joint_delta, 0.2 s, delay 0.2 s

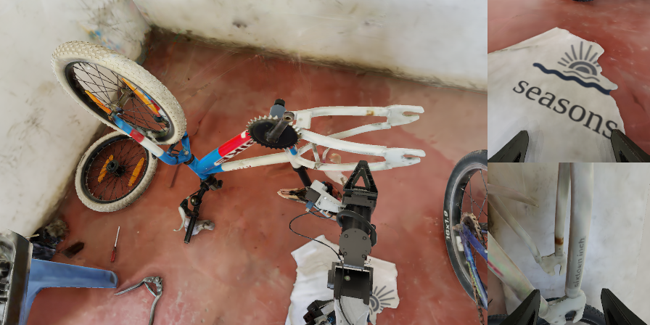R joints -4 80 67 22 3 -90, 464 -249 417, 98 -12 15, -15 2 99, 63. L joints -74 109 39 35 -18 -12, 173 -199 27, 52 -67 -54, -79 -61 0, 82. Camera 143 -203 1128, 41 28 -87, 12 -96 -25

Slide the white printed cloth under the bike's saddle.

R500500500500500500499 L502515477518502499501
